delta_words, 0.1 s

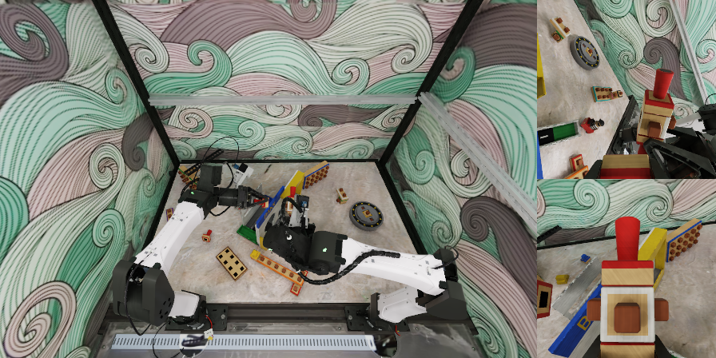R 66 593 352, -5 41 91, 99 16 -2, 30. L -24 581 404, 96 25 7, 26 -86 -44, 31. Camera 876, -1 76 65, 100 1 0

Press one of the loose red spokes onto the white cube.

R up 3 tipleft 1 close 30 L right 14 up 25 near 14 tipaway 7 cw 6 tipright 4 close 31
